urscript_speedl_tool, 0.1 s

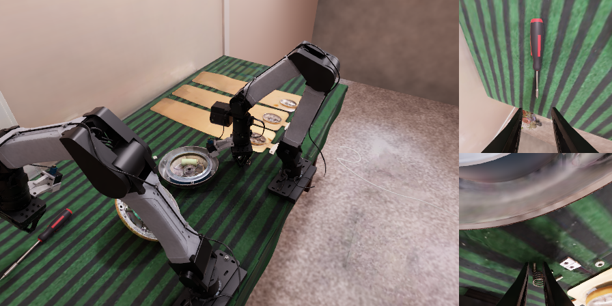R 39 686 802, 0 100 0, -8 0 100, 23. L -490 577 451, -28 96 7, 88 29 -38, 46. Camera 700, 0 63 78, 100 0 0

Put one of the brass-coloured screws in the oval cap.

speedl(in_tool([0.004, 0.006, -0.001, 0.00, 0.00, 0.00]), a=5) # right
rq_move(206) # right
speedl(in_tool([0.000, 0.000, 0.000, 0.00, 0.00, 0.00]), a=5) # left
rq_move(133) # left
